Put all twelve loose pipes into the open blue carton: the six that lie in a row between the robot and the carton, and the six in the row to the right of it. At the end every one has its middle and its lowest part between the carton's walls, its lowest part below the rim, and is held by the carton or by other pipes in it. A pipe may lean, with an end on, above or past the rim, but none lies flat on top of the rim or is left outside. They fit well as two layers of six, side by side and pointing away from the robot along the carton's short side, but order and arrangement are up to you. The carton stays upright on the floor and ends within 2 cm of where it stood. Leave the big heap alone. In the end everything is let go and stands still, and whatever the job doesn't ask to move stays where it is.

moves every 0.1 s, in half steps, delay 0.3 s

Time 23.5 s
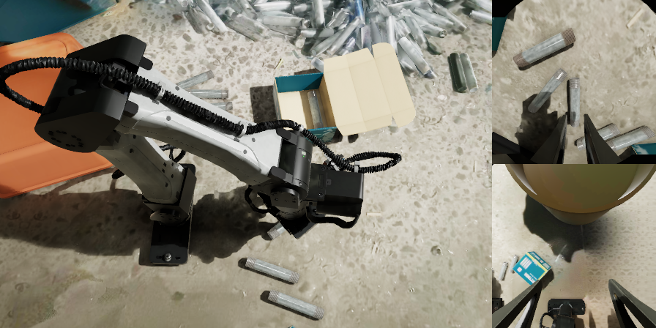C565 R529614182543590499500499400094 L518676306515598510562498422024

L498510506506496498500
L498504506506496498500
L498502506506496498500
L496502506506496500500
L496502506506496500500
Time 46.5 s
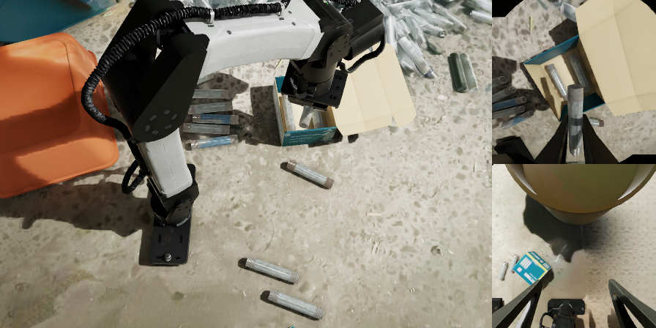C565 R529614182543590499500499400094 L527662357508598518596497473019

L488520540506452504490
L490516532508468502490
L492512528510482500490
L492518526510488502490
L488530522508490504490
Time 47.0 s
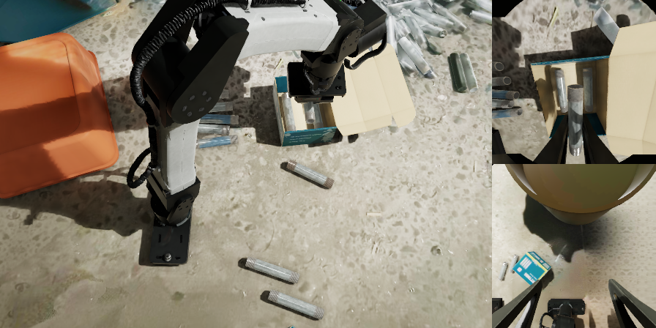C565 R529614182543590499500499400094 L528669363499599517600500504019

L486538520508492506490
L486540520508492506490
L488540520508494504490
L490526522508494504490
L490522522508494504490
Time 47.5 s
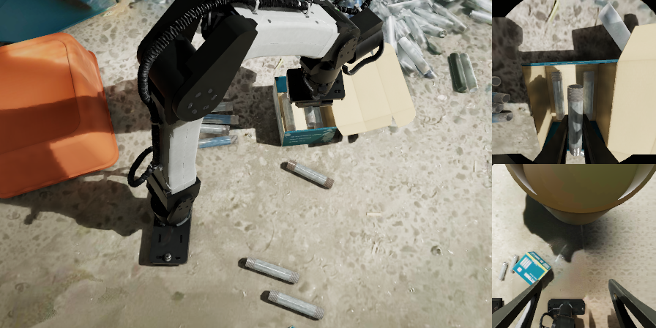C565 R529614182543590499500499400094 L528674364500598518600499508019

L490518522508494504490
L488518520508494504490
L486518518508494506490
L486518518508494506490
L486518518508494506490
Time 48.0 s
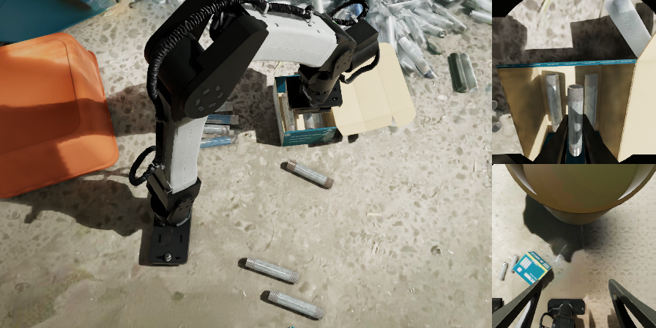C565 R529614182543590499500499400094 L528680364500598518600498508019

L484518518506494506490
L484518518506494506490
L486512518506494506490
L486506518506494506490
L484502518506494506490
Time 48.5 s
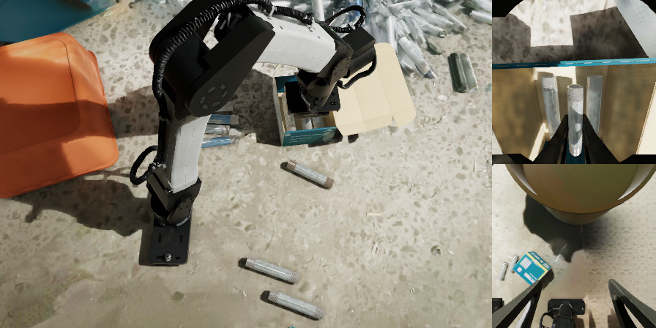C565 R529614182543590499500499400094 L528684364500598519600498508019

L484500516506494506490
L484500516506494506490
L482500516506494506490
L484500514506494506490
L488502510504496504490
